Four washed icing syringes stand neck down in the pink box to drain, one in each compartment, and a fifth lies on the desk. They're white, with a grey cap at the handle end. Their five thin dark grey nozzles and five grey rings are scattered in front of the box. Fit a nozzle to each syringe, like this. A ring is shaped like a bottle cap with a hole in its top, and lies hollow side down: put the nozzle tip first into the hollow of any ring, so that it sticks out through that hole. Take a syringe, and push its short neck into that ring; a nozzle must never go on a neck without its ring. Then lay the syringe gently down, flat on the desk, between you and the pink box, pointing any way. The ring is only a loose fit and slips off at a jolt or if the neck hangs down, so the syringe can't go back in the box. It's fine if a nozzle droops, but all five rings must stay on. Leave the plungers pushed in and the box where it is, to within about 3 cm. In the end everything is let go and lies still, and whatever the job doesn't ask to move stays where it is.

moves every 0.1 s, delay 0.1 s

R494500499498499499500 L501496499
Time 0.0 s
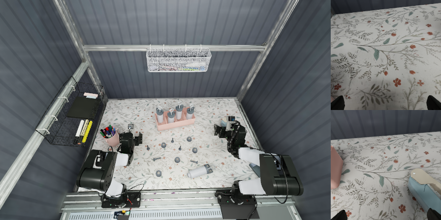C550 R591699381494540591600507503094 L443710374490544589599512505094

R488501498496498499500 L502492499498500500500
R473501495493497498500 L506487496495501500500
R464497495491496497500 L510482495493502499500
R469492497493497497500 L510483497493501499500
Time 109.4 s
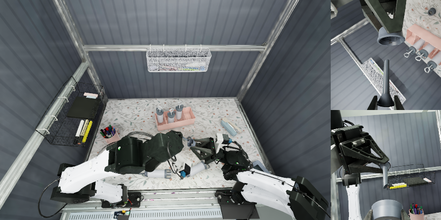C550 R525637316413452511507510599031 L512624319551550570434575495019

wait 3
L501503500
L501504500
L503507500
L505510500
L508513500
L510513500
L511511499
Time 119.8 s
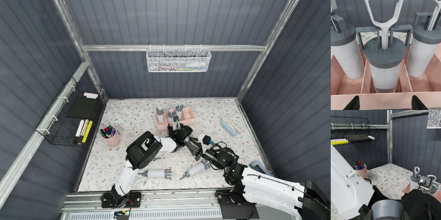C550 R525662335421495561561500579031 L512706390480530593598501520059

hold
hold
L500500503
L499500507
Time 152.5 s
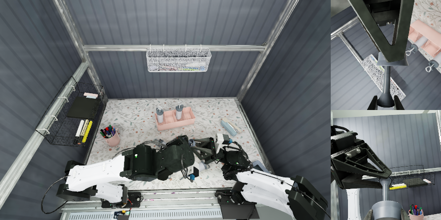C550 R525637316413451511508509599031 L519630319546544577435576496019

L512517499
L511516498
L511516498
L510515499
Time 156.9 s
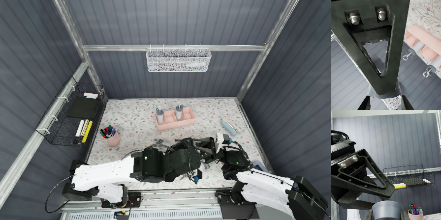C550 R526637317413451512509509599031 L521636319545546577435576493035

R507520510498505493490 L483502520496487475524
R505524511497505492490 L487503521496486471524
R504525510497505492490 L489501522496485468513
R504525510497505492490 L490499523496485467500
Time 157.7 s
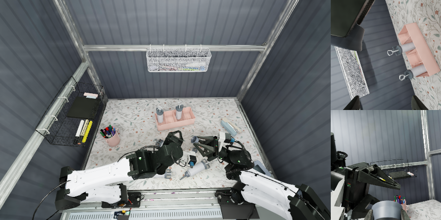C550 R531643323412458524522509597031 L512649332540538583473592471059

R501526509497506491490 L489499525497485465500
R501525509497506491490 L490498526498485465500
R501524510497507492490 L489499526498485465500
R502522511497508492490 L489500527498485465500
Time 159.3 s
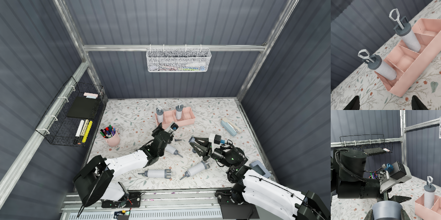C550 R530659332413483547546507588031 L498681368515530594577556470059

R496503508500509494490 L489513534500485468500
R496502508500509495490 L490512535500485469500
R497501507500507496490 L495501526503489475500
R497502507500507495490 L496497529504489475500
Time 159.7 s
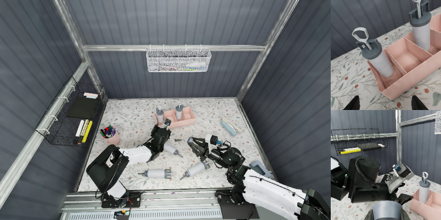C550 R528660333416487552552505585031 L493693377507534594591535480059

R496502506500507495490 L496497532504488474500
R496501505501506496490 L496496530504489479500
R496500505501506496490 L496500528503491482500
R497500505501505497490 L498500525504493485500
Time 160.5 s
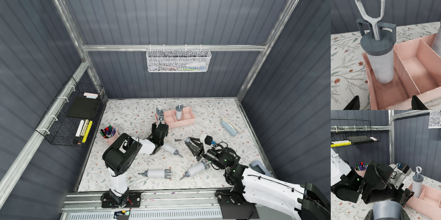C550 R526663334420494559559502581031 L491704389502537593599509494059

R498496502501502498490 L500492517505497493500
R498496502 L499492515505497495500
R498496501 L499492515505497495500
R498497501501502499490 L499492515505497496500
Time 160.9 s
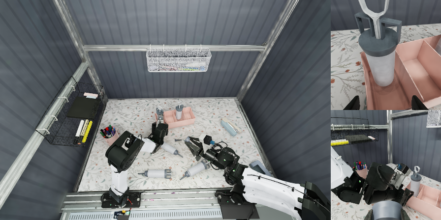C550 R526663335421495561561501579031 L491706392502537593600505496059

R498496500 L500492515505497496500
R498495500 L499490513505497496500
R499496501 L499488511505498497500
R499498501 L499487509504498497500
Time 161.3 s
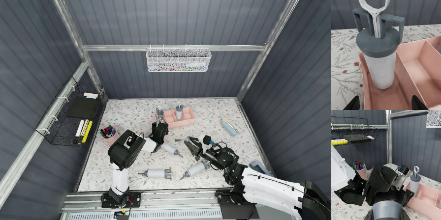C550 R525663335421495561561501579031 L491708393502536593600503496059

L499487509504498497500
L499488508504498498500
L498488508504497498500
L498489507504498498500
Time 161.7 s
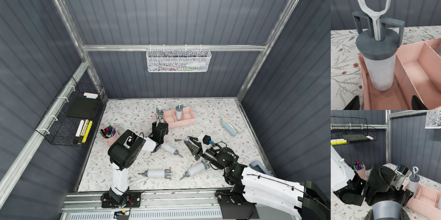C550 R525662335422495562562500578031 L491707394503535594600502496059

L498493505503498499500
L497497502
L498499501
hold
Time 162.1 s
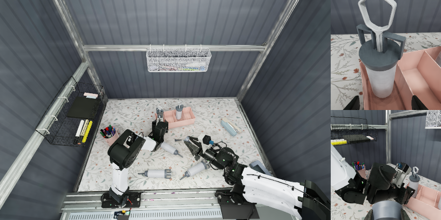C550 R525662335422495562562500578031 L491705396502532595600501497059

hold
hold
hold
hold
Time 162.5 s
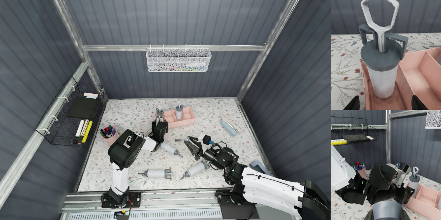C550 R525662335422495562562500578031 L490705396502532595600501498059

L500500504
L500501507
L499501515
L498502521
L499503525
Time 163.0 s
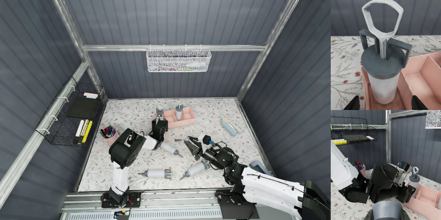C550 R525662335422495562562500578031 L490704399500531595600500500059

L500505525498502501500
L501507519497503502500
L502508513496504502500
L503508506496504503500
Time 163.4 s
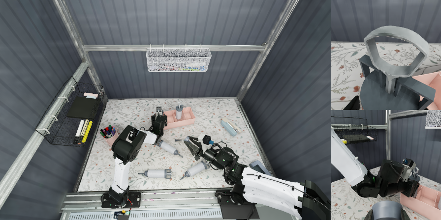C550 R525662335422495562562500578031 L489703408499529596600499502059

L504508503496504502500
L504508500496503502500
L503508499497503502500
L502507498497503502500
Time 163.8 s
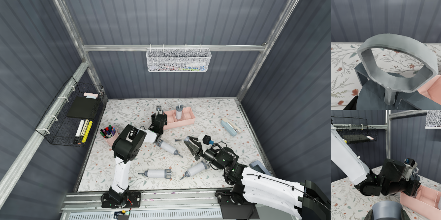C550 R525662335422495562562500578031 L489704410500530595600499501059

L503507498497503502500
L502506498497502502468
L502506498497502502468
L502505499498502501483
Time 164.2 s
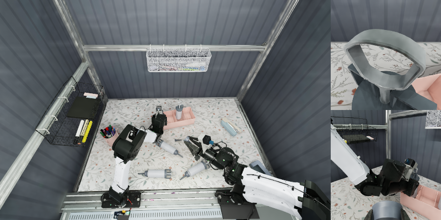C550 R525662335422495562562500578031 L489704410500531595600500500044

L502505499498502501484
L501505499498501501484
L501505499
L500499498
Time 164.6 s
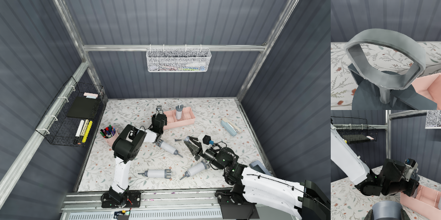C550 R525662335422495562562500578031 L489704410501531595600500499044

L500493498
L500478498
L500463498
L499462498
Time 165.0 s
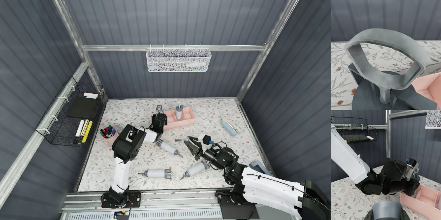C550 R525662335422495562562500578031 L489704410501534594600502498044

L499448499503500498490
L500438500505499497490
L500433500505499497490
R500502500499500499490 L499431497503497494490
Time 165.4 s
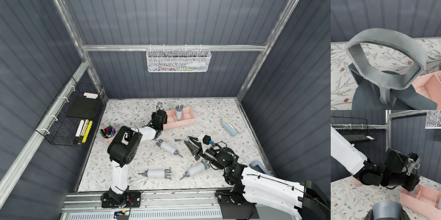C550 R525662335422495562562500578031 L490697409501539592600504497044

R499503501 L499436492500497492490
R498505501498499497490 L499453484494495489490
R498508502497499496490 L499469479489494486490
R497509502497498495490 L498483476484492483490
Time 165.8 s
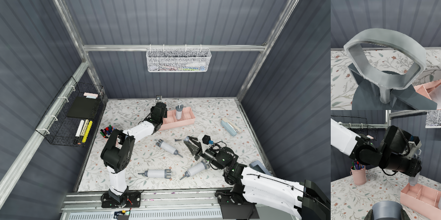C550 R525662335422496562562500578031 L489683408501542591600498500044

R497512503496498494490 L499491474482492482490
R497513503496498494490 L500493472481491481490
R498513503496498494490 L500492471482491480490
R498513503496498494490 L501489472482491480490
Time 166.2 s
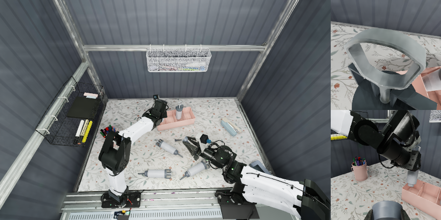C550 R523664336420501561561500580031 L489685402502561579599486508044

R497513503496498494490 L500488472482491479490
R497513503496498494490 L501487473482491479490
R498513503496498494490 L500489473482490480490
R499513503496499493490 L499490473482490481490
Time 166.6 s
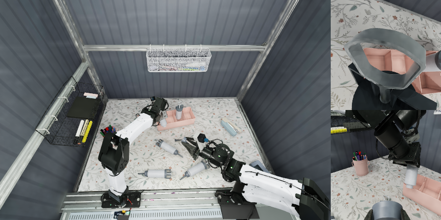C550 R522667336420506559559500581031 L490687395508575566595474518044

R498513503496499493490 L500491473482490481490
R498513503496498493490 L500493473481490481490
R498514503496498493490 L501494474480491481490
R499514503496498493490 L502495474480491481490
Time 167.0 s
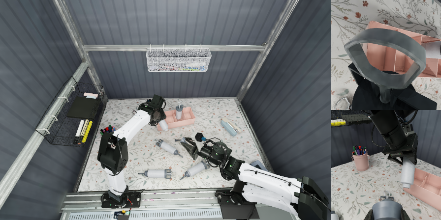C550 R521670337419513558558500581031 L490688387517586548586464535044

R499513503496498494490 L503497474480491481490
R499513503496498494490 L504500474479492482490
R498513503496498494490 L504501474478492482490
R498513502496498494490 L505501475478492482490
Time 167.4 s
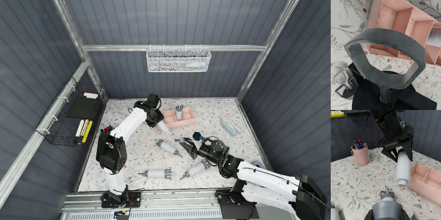C550 R520672338419519556557501582031 L489688379529591531576459550044

R499513502497498494490 L505502475478492482490
R499513503497498494490 L506502474478492482490
R499513503496498493490 L506502474478493482490
R499512503496498493490 L506503473477493483490
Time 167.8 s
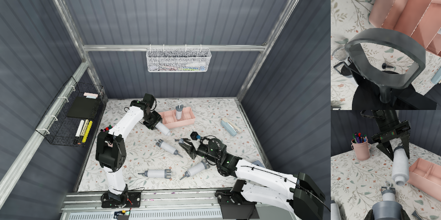C550 R519675338420525554556500583031 L489689373542589515565459564044

R499511502496498494490 L505506471475493483490
R499513502496498494490 L505509469474493483490
R499515502496498493490 L505509468474493483490
R500514503496498493490 L507507468475493483490
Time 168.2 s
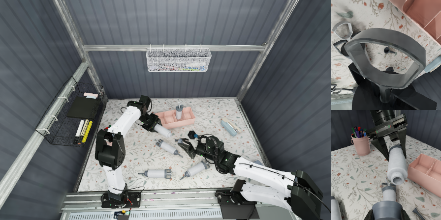C550 R518677339420530552555501584031 L490691367556583500554464576044

R500512503497498494490 L509505470477494484490
R501510502497498495490 L509502476482495487490
R501509501497498496490 L509502480486496490490
R501508500498499497490 L509501483489497492490
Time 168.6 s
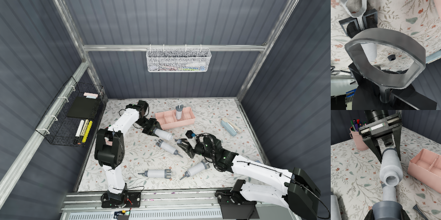C550 R517680340421535550553500584031 L491693361567574489546471584044

R501507501498499497490 L509502485490497494490
R501507501498499497490 L509501486492498494490
R501506500498499497490 L507500488494498496490
R502505500 L507500489495498496490
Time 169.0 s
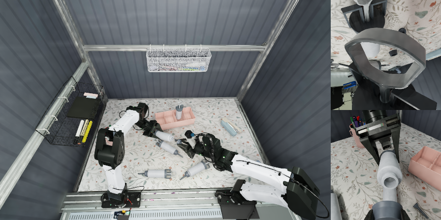C550 R517681340421537549553501585031 L493695358570570485542475587044

R502505500 L508499489496498497490
R502505500 L508498490496499497490
R501504501 L507496490497499498490
R501503501 L506494492
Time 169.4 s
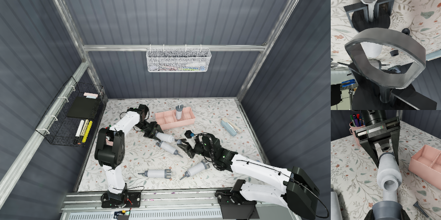C550 R517681340421538548553501585031 L493696357571568484541477588044

R500502500 L505494492
L504494492
L504494491
L503494492
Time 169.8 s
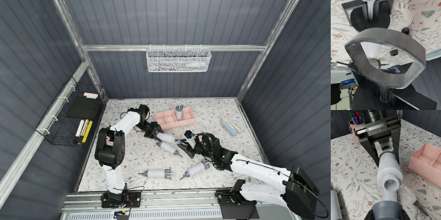C550 R518682340422540548552501585031 L494696357572568484541478589044

L502493495
L501494498
L500497499
hold
